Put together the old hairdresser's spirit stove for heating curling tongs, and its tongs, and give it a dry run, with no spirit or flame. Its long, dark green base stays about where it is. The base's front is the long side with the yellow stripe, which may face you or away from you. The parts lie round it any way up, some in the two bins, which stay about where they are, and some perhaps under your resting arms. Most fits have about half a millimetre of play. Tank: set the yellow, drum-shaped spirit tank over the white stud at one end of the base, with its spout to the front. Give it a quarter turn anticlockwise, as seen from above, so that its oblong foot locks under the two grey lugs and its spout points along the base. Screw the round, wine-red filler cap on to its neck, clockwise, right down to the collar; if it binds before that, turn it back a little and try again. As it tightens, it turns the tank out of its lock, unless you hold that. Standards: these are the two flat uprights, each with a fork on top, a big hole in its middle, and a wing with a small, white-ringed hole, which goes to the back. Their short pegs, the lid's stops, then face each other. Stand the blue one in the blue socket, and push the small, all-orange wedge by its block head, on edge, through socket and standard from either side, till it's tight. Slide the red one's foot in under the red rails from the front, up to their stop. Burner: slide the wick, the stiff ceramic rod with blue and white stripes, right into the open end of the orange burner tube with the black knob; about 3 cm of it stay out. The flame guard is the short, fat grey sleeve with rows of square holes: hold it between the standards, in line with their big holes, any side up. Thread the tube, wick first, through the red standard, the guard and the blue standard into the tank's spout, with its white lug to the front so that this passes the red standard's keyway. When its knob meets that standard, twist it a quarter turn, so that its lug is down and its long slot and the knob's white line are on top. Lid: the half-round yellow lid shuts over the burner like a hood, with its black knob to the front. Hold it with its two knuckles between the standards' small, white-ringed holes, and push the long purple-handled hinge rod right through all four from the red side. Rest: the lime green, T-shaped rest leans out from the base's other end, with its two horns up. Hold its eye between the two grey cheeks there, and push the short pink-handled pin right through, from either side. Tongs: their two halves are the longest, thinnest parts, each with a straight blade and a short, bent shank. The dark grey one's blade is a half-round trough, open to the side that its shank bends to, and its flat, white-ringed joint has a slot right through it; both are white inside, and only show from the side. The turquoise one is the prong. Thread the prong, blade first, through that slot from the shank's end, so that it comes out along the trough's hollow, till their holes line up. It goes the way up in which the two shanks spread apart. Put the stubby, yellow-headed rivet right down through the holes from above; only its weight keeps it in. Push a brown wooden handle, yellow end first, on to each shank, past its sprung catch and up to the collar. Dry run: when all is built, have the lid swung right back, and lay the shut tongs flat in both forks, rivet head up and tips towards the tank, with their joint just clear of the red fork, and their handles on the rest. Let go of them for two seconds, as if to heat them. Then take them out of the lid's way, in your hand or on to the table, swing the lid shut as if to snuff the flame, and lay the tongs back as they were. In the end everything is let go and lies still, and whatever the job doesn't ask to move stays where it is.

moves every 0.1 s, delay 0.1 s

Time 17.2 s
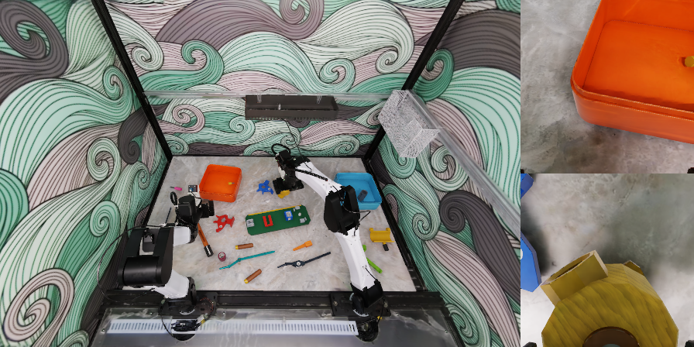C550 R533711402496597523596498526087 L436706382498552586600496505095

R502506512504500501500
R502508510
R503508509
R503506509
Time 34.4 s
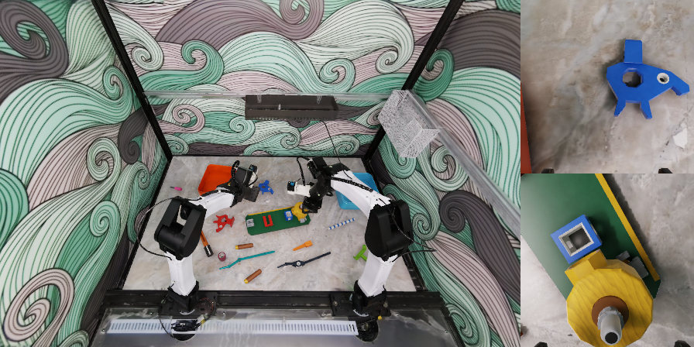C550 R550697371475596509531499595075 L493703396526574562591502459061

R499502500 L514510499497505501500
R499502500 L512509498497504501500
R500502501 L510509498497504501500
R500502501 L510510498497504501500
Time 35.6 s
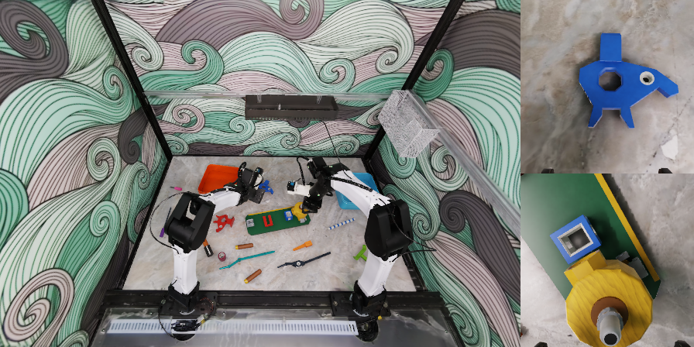C550 R550697371475597509531499595075 L499708397528577558589502455061

L504503498
L503503498
L500502499
hold
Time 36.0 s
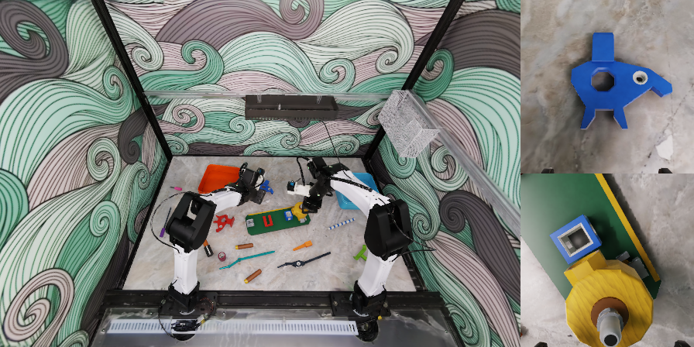C550 R550697371476597509531499595075 L500709397529577557588502453061

hold
hold
hold
hold
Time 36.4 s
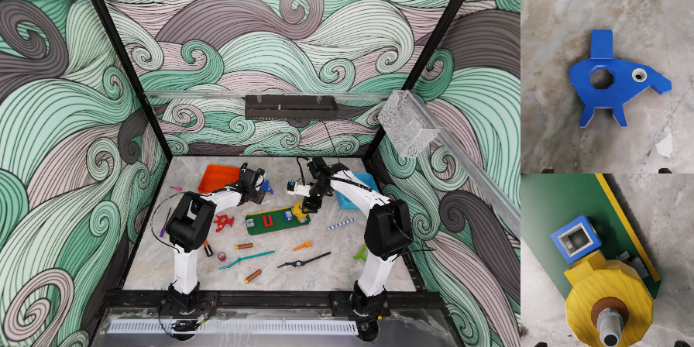C550 R550697371476597509531499595075 L500709396529578556588502453061

R497498499500502499494 L494498496
R494496499499504498494 L488497492
R491494501498509495488 L478493481
R488492502498514493491 L470488471
R491493501498515492495 L470480476502498498500
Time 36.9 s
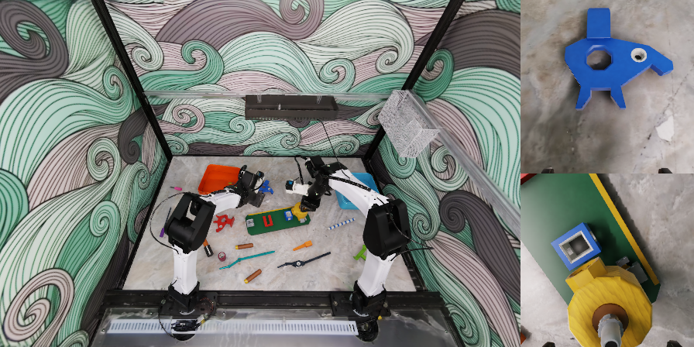C550 R548696372477597509534499594064 L497712392528580553587502452061

R494496499498517491500 L470474479504498498500
R496497499498519490500 L470478477504499498500
R495497500498520489500 L467485470
R493497501499520489500 L466485469
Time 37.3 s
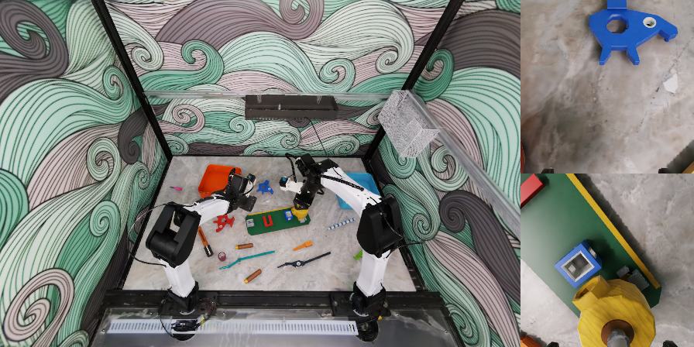C550 R543694373484598510546498589061 L488706384528579555588502453061

R494498501500521489500 L467484469
R496499501501521489500 L468486469
R496499501502522489500 L467488467
R496498502503522489500 L466490466
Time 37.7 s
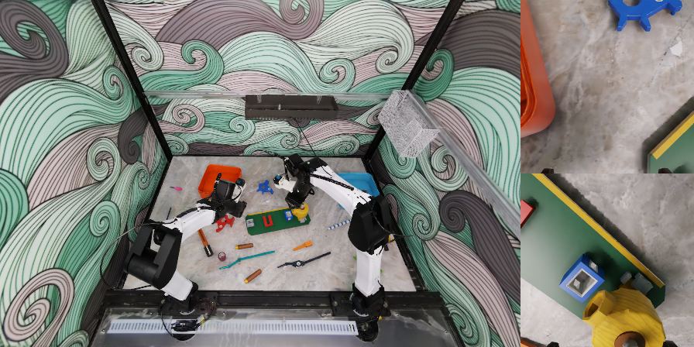C550 R538694373494599512559494581061 L478701375529577557588502453061

R495498502504521490500 L467492465
R495499502505521490500 L467493464
R496499502506521490500 L468494462
R496499503506521490500 L469495462497501501500
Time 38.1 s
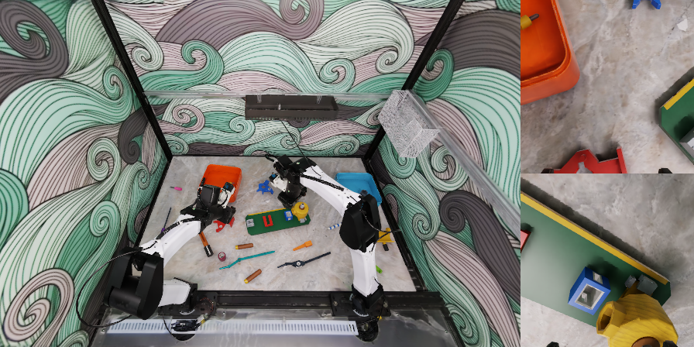C550 R534694374503599514571488569061 L468697367528576559589502454061

R496499503507521490500 L470496461497502501500
R496499504509521491500 L470498461497502501500
R497500503509520491500 L470500460496502501500
R495500503511521491500 L471501459496503501500
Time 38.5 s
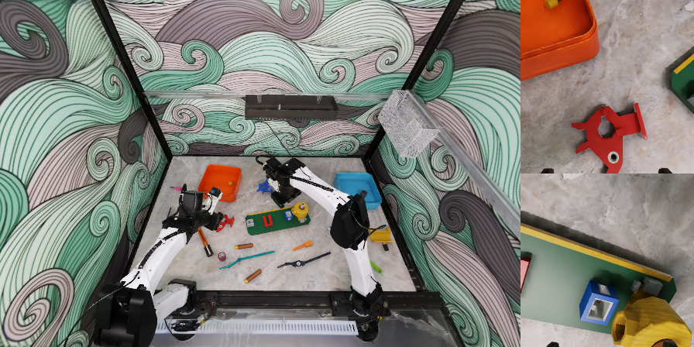C550 R529695374512598518581480556061 L457692358527575560590503456061

R494500505512521491500 L473500458495504500500
R496499505512519491500 L479503462495504500500
R495500505514520491500 L487505467495505499500
R494500506516522491500 L492505472496505499500
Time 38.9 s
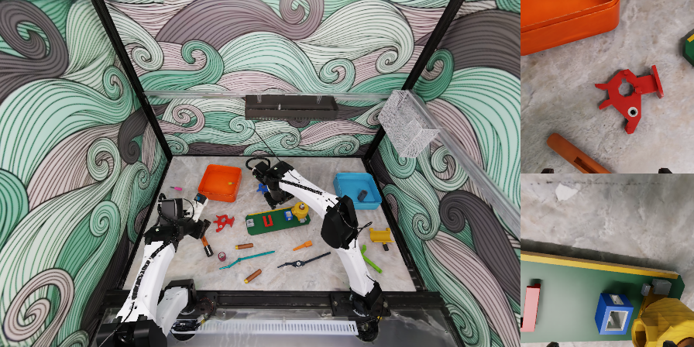C550 R524696375520595523587472540061 L447689348525576560590505457061

R492501506519524492500 L497505480497505498500
R491502506521524492500 L501504486498504498500
R492502506522524493500 L505504491498504498500
R492501508524524494500 L504503494499502498500
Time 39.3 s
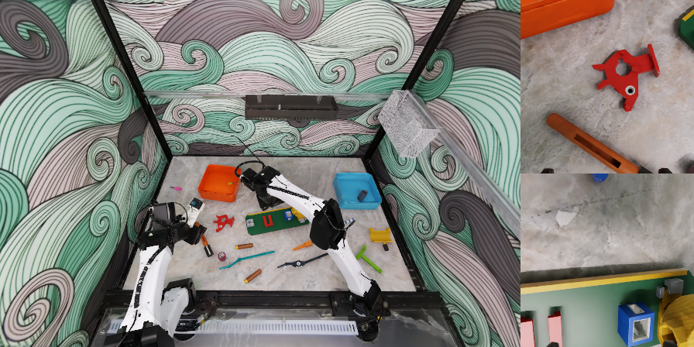C550 R518699376529590531591464519061 L444689344526578557589503454061

R493501509526523496500 L503502496
R493501508527522496500 L502502496
R493501508528520498500 L502502497
R491501510529519500500 L501503497
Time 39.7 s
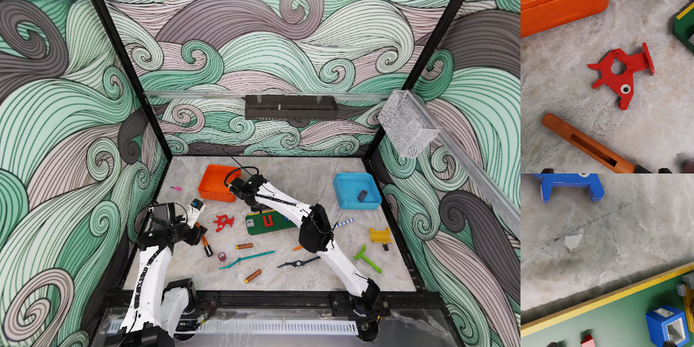C550 R512703377537583541592462494061 L445689343528578557588503453061

R491502510529518501500 L501504497
R489502512530517503500 L500504498
R494498512525513502500
R496497510522510501500
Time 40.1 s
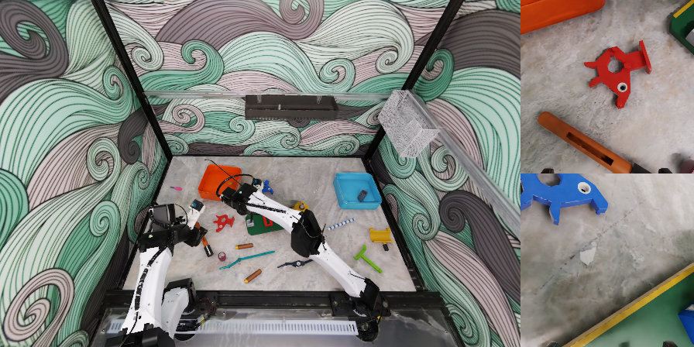C550 R507707377542575551591468473061 L445690342529578556588502453061

R497495511521508501500
R496495511520507501500
R495497509518506500500
R496498508516505499500
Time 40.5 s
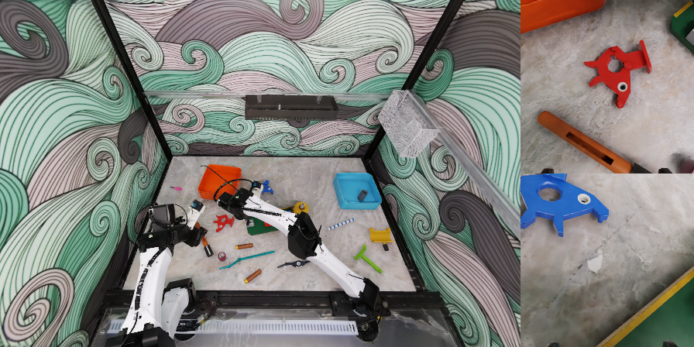C550 R505709378544569557589475462061 L445690342529578556588502453061

R497497507515504498500
R500496506514504497500
R501495506513504497500
R503493505511503496500
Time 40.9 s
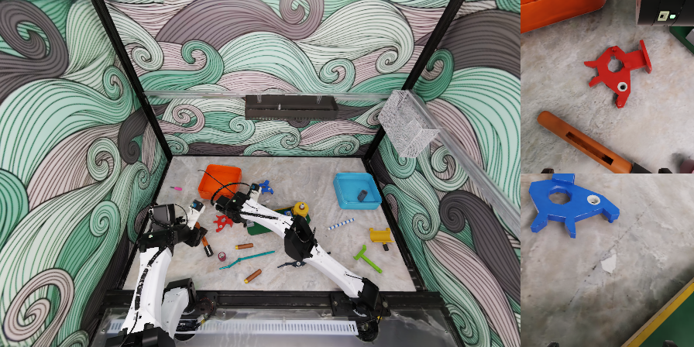C550 R502711379544566561588481457061 L445690342529578556588502453061

R505492504509502495500
R507490503508501494500
R506489503508500495500
R506490503507500495500
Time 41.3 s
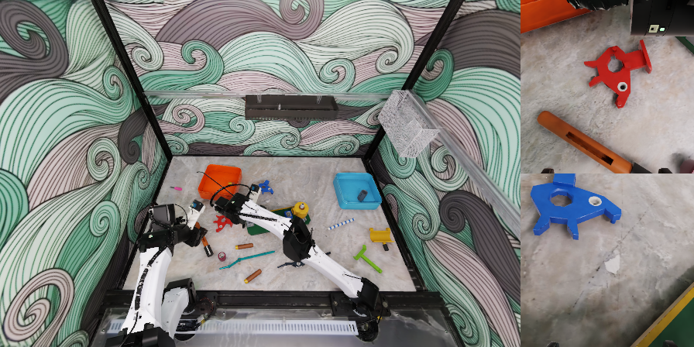C550 R502712380545564562588482455061 L445690342529578556588502453061

R504487503507500496500
R500477505509500500500
R500479505508500500500
R501485503505500499500
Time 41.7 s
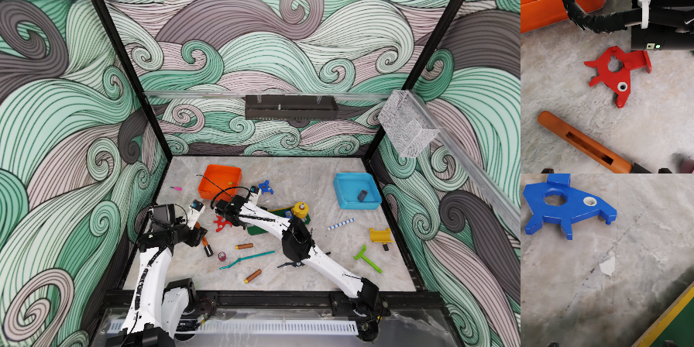C550 R503713380547561564587480455061 L445690342529578556588502453061

R501489502
R501493501
R501497500
hold
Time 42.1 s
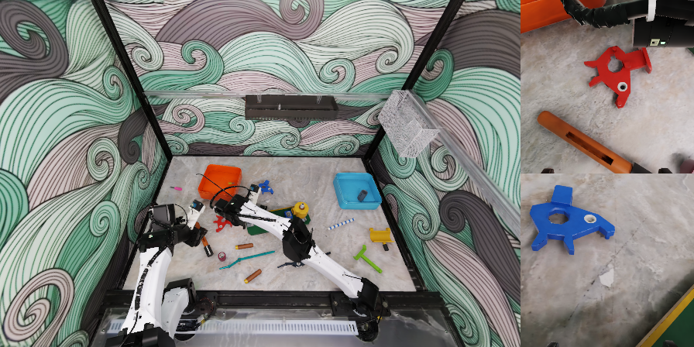C550 R503710381548558566587481454061 L445690342529578556588502453061

hold
hold
hold
R500502500
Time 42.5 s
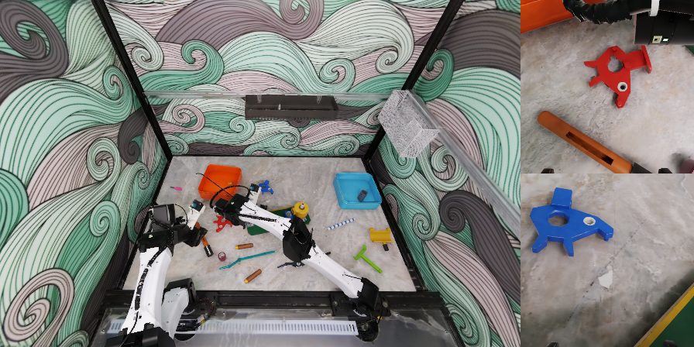C550 R503709381548558566587481454061 L445690342529578556588502453061

R500502500
R500503500
R500503499
R500503499
R500503499
R501503499
R501503499
R500503499
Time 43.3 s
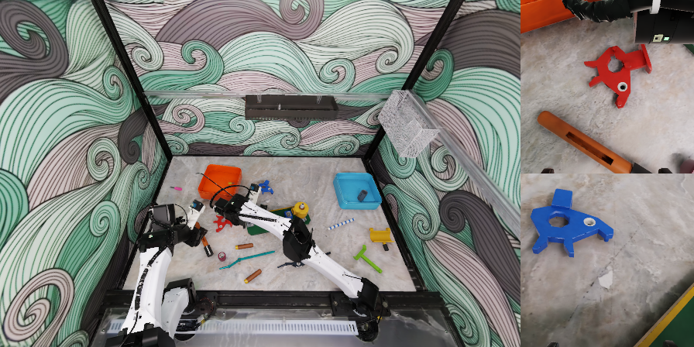C550 R504709381548558566587481454061 L445690342529578556588502453061

hold
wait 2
R499500501498500502500
R500501501496500503500
R500503508497500504500
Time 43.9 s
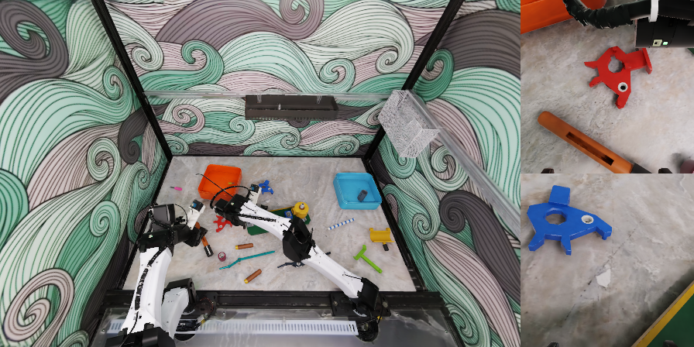C550 R504710380548558566587480454061 L445690342529578556588502453061

R500505515499500505500
R499511527502500507500
R500518537503500509500
R499517531503500507500
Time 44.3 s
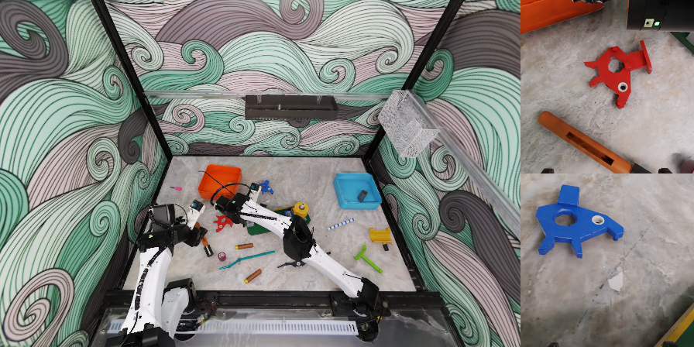C550 R503712384545560566588485454061 L445690342529578556588502453061

R494511535505499510500
R487504539507498513500
R488505531505498511500
R494514528503498508500
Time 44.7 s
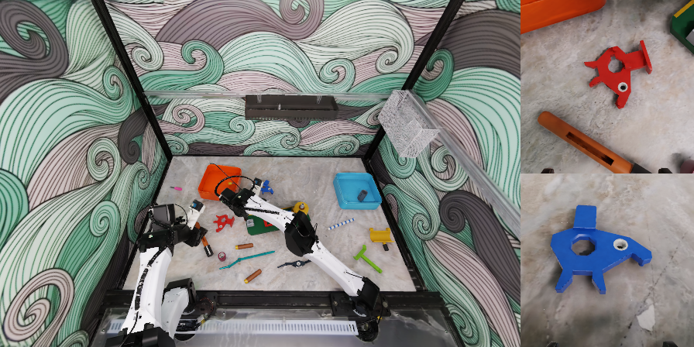C550 R502713394539560569588496453061 L445690342529578556588502453061

R501526524500499503500
R502530517
R504530516
R505533515
